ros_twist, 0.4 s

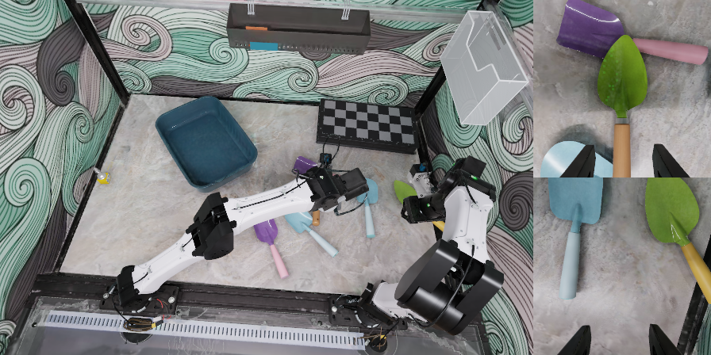R 242 -420 133, 24 4 -97, 16 -99 0, 47. L 300 -175 99, 51 -8 -86, -7 -100 5, 46. Camera -110 -36 893, 50 2 -87, 6 -100 1

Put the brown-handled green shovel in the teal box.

right_twist: {linear: {x: 0.000, y: 0.000, z: 0.000}, angular: {x: 0.00, y: 0.00, z: 0.00}}
right_gripper: {position: 0.046}
left_twist: {linear: {x: 0.000, y: 0.000, z: -0.018}, angular: {x: 0.03, y: 0.02, z: -0.01}}
left_gripper: {position: 0.046}
